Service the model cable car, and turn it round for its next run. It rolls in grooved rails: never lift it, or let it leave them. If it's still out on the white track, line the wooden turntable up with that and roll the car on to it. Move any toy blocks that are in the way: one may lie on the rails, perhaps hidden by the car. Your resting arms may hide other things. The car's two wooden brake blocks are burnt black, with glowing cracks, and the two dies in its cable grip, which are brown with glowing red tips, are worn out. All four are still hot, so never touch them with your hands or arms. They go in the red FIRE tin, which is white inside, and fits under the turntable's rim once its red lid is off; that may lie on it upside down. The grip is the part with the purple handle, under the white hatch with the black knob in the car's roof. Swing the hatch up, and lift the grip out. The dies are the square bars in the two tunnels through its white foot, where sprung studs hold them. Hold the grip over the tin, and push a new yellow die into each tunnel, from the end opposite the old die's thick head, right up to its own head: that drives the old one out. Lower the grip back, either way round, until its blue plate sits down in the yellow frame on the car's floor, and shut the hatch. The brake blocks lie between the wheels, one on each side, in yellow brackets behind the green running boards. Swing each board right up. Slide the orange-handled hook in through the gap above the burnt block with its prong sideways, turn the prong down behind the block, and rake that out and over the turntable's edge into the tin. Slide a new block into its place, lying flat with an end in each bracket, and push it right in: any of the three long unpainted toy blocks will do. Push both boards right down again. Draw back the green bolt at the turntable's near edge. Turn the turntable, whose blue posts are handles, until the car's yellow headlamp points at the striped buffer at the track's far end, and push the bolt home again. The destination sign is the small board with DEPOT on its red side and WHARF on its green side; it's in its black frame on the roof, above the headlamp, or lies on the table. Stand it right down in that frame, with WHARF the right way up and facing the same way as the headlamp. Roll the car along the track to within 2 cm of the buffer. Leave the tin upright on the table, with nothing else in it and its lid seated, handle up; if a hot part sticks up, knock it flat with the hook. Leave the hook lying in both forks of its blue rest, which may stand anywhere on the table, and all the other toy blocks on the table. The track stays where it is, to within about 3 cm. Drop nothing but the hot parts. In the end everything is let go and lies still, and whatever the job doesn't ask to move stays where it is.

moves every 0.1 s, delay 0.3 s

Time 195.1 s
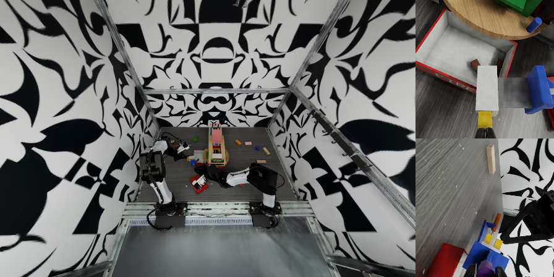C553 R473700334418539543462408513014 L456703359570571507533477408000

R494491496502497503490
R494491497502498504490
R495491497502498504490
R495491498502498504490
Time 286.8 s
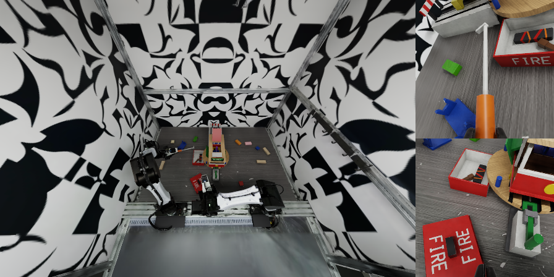C553 R496692310487553584596487523000 L437700371574547548522550416016

R497514546504512477500
R506520555504513476500
R512524561503512476500
R518522558502511478500
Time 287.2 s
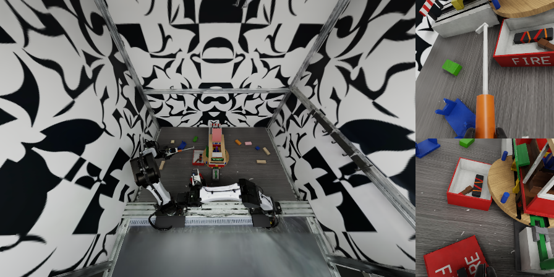C553 R486692320503552586597478510000 L437700371574547548522550416016

R519518552502508480500
R516511539501506484500
R513508528501503487500
R510506514500501488500
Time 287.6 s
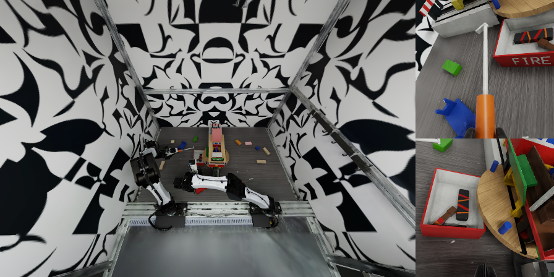C553 R486699340522548585594467495000 L437700371574547548522550416016

R508507504500500489500
R506507500500500490500
R507509499499500490500
R508509498499500490500
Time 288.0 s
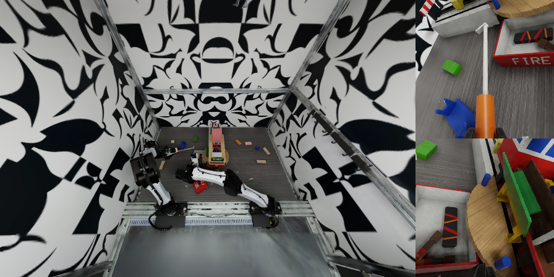C553 R488699349528546584592463490000 L437700371574547548522550416016

R508509498499500490500
R507508498499500492500
R505505498499500494500
R504500499
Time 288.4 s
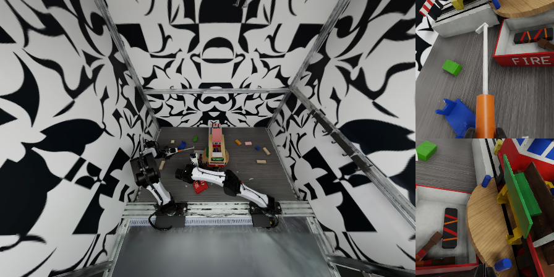C553 R488699350529545584591461490000 L437700371574547548522550416016

R502498499
hold
hold
hold
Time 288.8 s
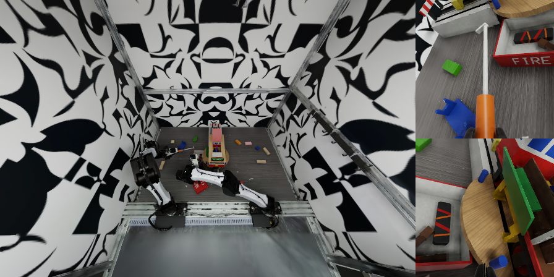C553 R489701349532544584588454490000 L437700371574547548522550416016

hold
R496505504501498503500
R493510509501497504500
R499512512500498502500
R503502516500500504500
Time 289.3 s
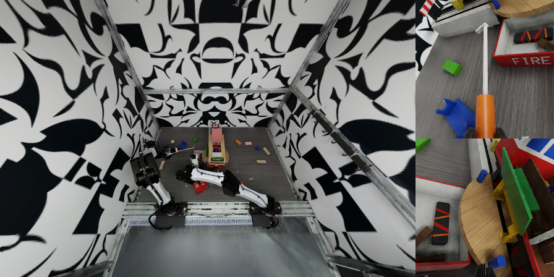C553 R489701349532544584588454490000 L437700371574547548522550416016

R503491514501500505500
R502484511501501505500
R498480507501500506500
R496480504501500506500
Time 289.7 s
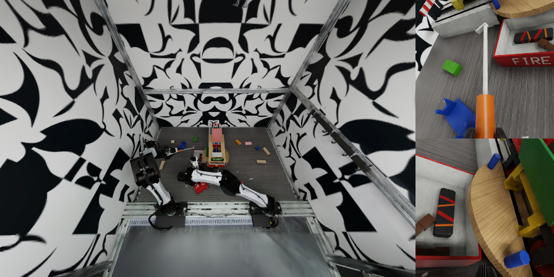C553 R490710351532544584587450493000 L437700371574547548522550416016

R497480504502500506500
R497480503502500506500
R497482503501500505500
R499488502
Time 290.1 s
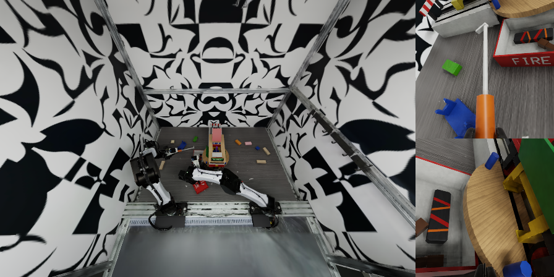C553 R491711352533544584587451492000 L437700371574547548522550416016

R500498501
R501504501
R501505501
R501505501
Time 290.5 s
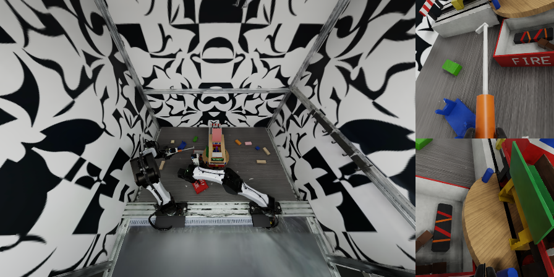C553 R490705353530544585589455492000 L437700371574547548522550416016

R501505501
R500504500
R500504499
R500504499
R500504499
R500504499
R499506502500499500500
R499508505
R501510507
R504510508
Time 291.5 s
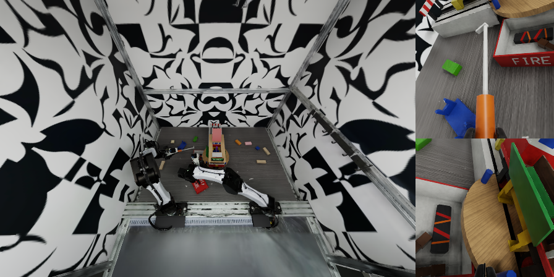C553 R490705353530544585589456491000 L437700371574547548522550416016

R505508507
R504504505
R505501501
R506499497499500501500
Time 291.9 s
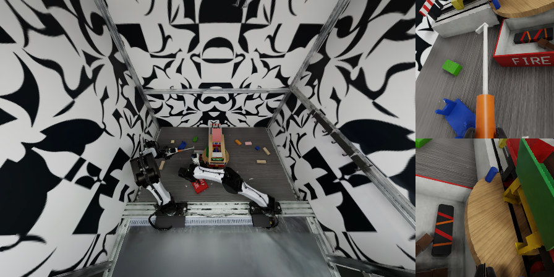C553 R490708355530544585589455492000 L437700371574547548522550416016

R507495496498500502500
R508495495496500503500
R509494494495500502500
R510493494494500501500
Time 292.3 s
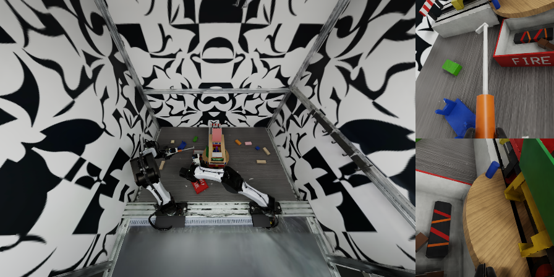C553 R491710356530544585589454492000 L437700371574547548522550416016

R509493496496500500500
R508493497497500499500
R508493498
R507493498
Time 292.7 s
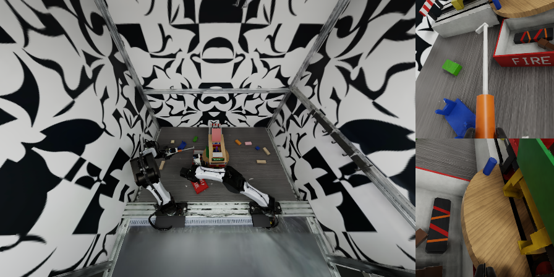C553 R492710355529547584590457493000 L437700371574547548522550416016

R507493498
R507493498
R507493498
R505494499
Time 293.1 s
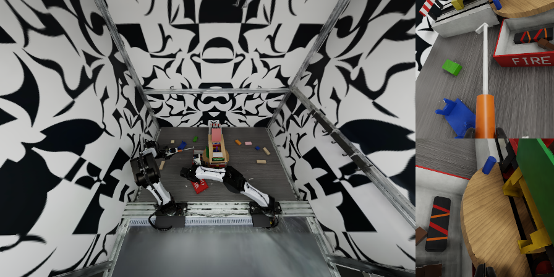C553 R492710355528547583590457494000 L437700371574547548522550416016

R500497500
hold
R498502499
R498502499
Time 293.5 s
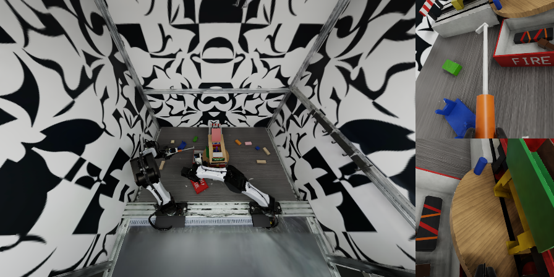C553 R495708354530548583589455494000 L437700371574547548522550416016

R498502499
R498502500
R498502500
R498502500
R499502500
R499501500
R498503499497500502500
R497505498495499504500
R498504496494498505500
R499501496494497505500
R500498496495496505500
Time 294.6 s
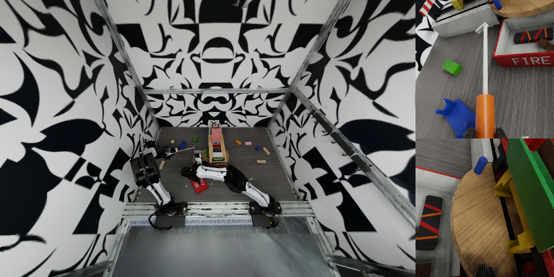C553 R495709354529549582590456495000 L437700371574547548522550416016

R501498496495495504500
R502497496496495504500
R503496496497494503500
R504496497497494502500
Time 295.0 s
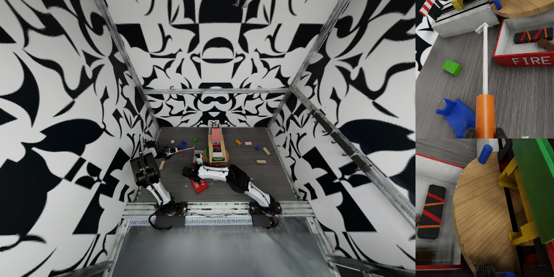C553 R495710352525555580591458500000 L437700371574547548522550416016

R504496498498494501500
R503496499498493500500
R503496499499493500500
R504496499498492500500
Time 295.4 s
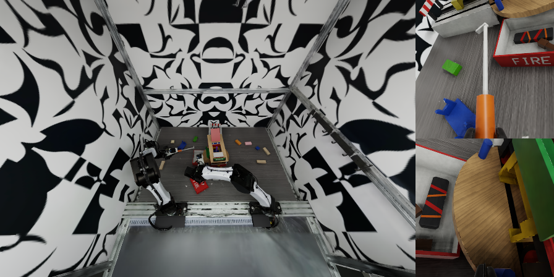C553 R497710350519559579592461507000 L437700371574547548522550416016

R505496499498492501500
R505496498497491501500
R505497499497491501500
R504496501497492501500
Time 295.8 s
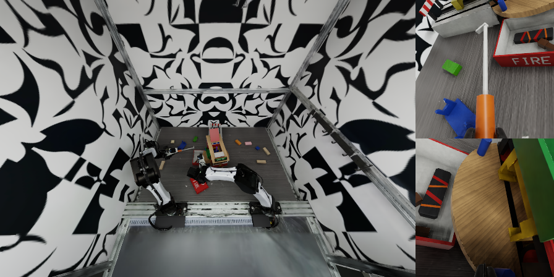C553 R499710349514561578591461515000 L437700371574547548522550416016

R504496502497492501500
R504496503498491501500
R505496503498491501500
R506495503499491501500
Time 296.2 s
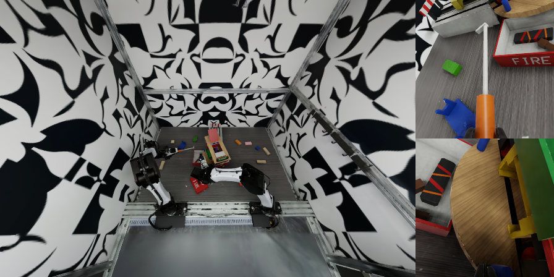C553 R501709347506564576589462525000 L437700371574547548522550416016

R505494504500491501500
R506494505501492501500
R507494506502493501500
R511496505503495500500
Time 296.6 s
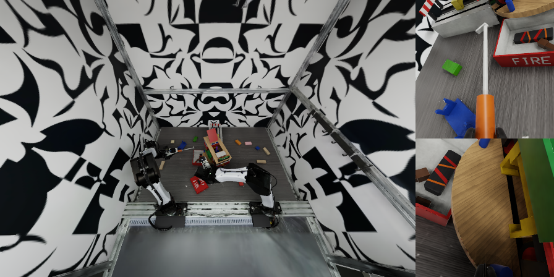C553 R503709346499568574586463535000 L437700371574547548522550416016

R515498505502497500500
R512498506
R507498508
R503498509503502500500
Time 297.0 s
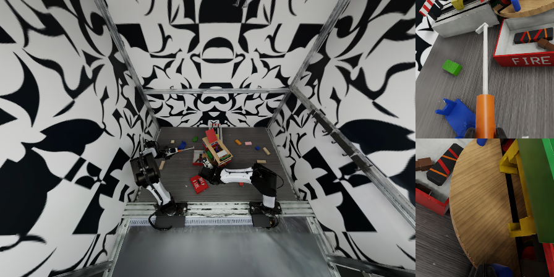C553 R507709345493568573583463543000 L437700371574547548522550416016

R502497509503502501500
R502497509503502501500
R502497509503503501500
R503498508503503501500
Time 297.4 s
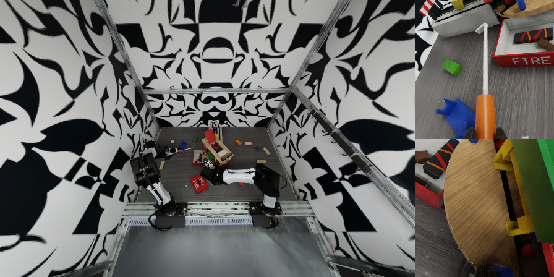C553 R508709344492569572582463544000 L437700371574547548522550416016

R503498507503503500500
R503499505502502499500
R502500502
hold
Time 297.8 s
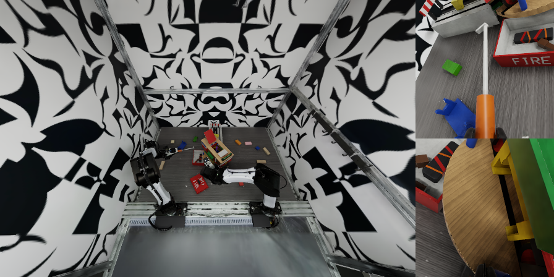C553 R508709346492568573583464543000 L437700371574547548522550416016

hold
R499502498
R499502498
R499502498
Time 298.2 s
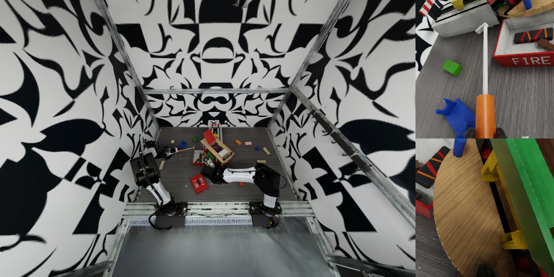C553 R509708347493567574583463541000 L437700371574547548522550416016

R499502498
R499502498
R499502498
R498502498
R498502498
R498502499
R498501500
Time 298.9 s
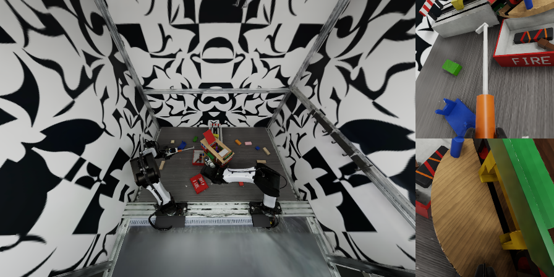C553 R509708347494567574583462541000 L437700371574547548522550416016

hold
R498500500
R498499500
R498499500
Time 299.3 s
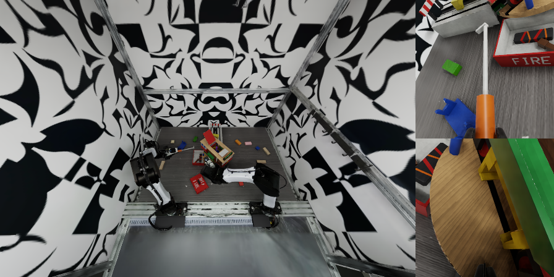C553 R509709347495567574583462541000 L437700371574547548522550416016

R494496501502494503500
R489493502504489504500
R492493500504488504500
R497493498503488504500
R498488499504489506500
R499488499504489506500
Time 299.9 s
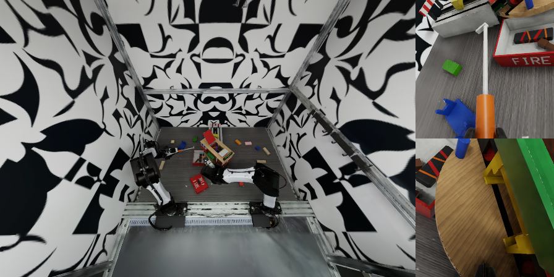C553 R508709347492566575580460544000 L437700371574547548522550416016

R499488499504489506500
R501488499504489506500
R502490498503489505500
R503492498503489504500
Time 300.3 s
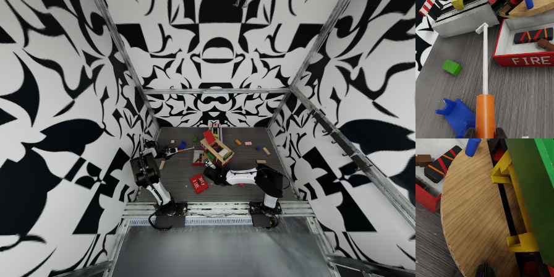C553 R509709347484564575576459550000 L437700371574547548522550416016

R505494497503488502500
R506496497503487501500
R509498497503487500500
R512501497502487499500
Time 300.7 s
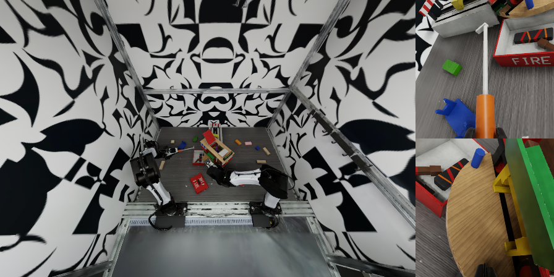C553 R508707347475560576574461555000 L437700371574547548522550416016

R513503495502486497500
R512505493501484496500
R514508493500482495500
R516508493500481496500
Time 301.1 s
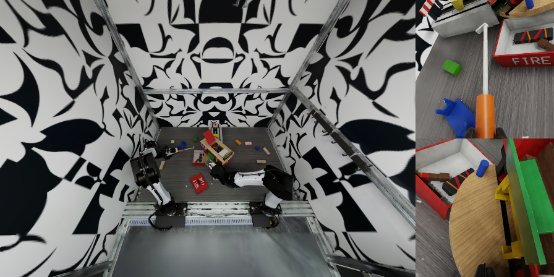C553 R509705347465557574569462562000 L437700371574547548522550416016

R519509494499481497500
R520509494499481497500
R520510495499482496500
R519510495499483496500
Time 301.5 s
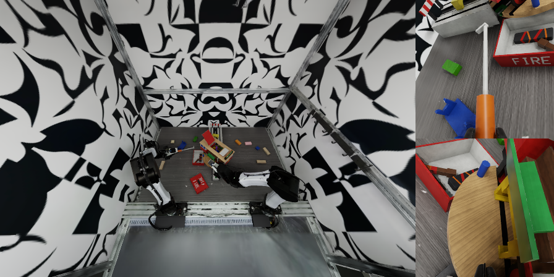C553 R512705347456556570559459570000 L437700371574547548522550416016

R518511494499483496500
R517511494498483497500
R517511493498483497500
R517511493499484497500
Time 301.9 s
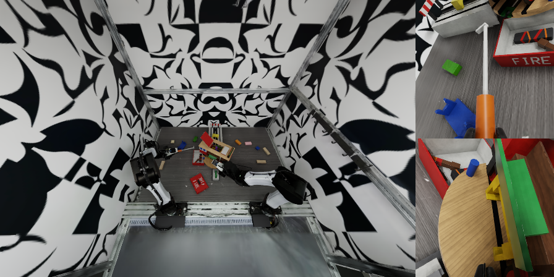C553 R517705348447557563548459577000 L437700371574547548522550416016

R515514493498484497500
R513515494497484496500
R514519493496483496500
R515522492495483495500
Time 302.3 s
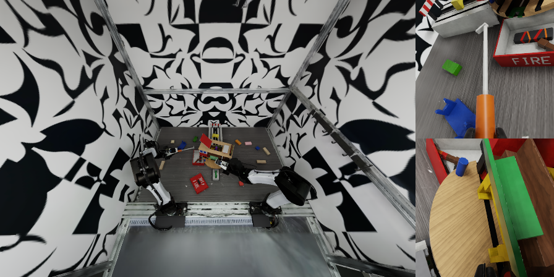C553 R521705351440557556538459583000 L437700371574547548522550416016

R516523493494484495500
R517525494494486495500
R519519500495490496500
R522513505496495497500
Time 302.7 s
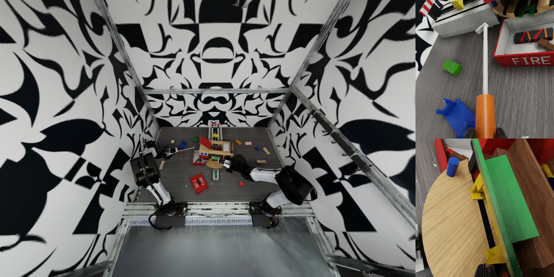C553 R524705353433556549528458586000 L437700371574547548522550416016

R518513500496497497500
R512513495495497497500
R506514490495497497500
R504514489495497498500
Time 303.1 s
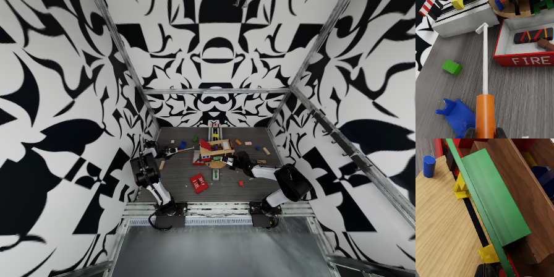C553 R529705357430556545522457587000 L437700371574547548522550416016

R504513489495498498500
R504513489494498498500
R504513490495498498500
R504512491495499499500
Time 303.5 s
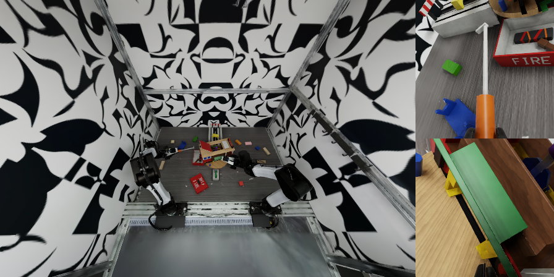C553 R530705358431556546521456587000 L437700371574547548522550416016

R504511492495499499500
R504511492496500498500
R504510494497501498500
R504509496497501498500
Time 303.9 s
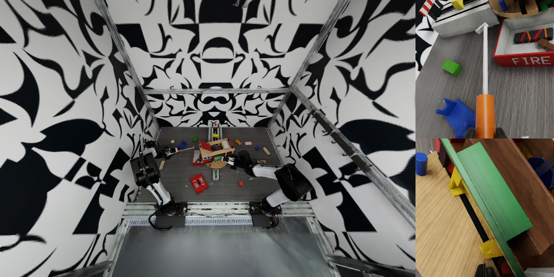C553 R530706357430556543520457588000 L437700371574547548522550416016

R502503500
R499495505
R498495504
R498495504
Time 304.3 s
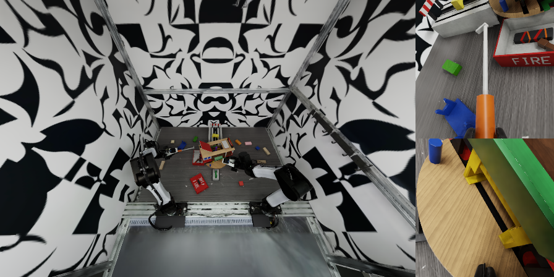C553 R531710355431560540518461590000 L437700371574547548522550416016

R499496504
R499495504
R499496504
R499496504
R499496504
R499496504
R499498499501491500500
R500501494500480500500
R502500497500478500500
R502500499500479501500
R502500500501482501500
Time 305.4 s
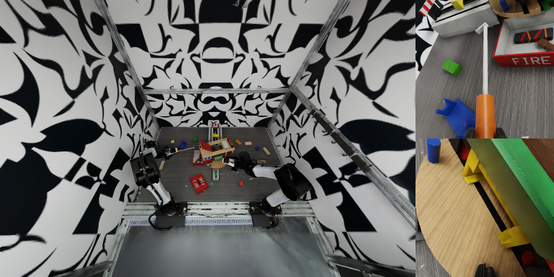C553 R532710355430561538516461591000 L437700371574547548522550416016

R501500501501484501500
R501500502501485501500
R500500502501486501500
R500500502501487501500
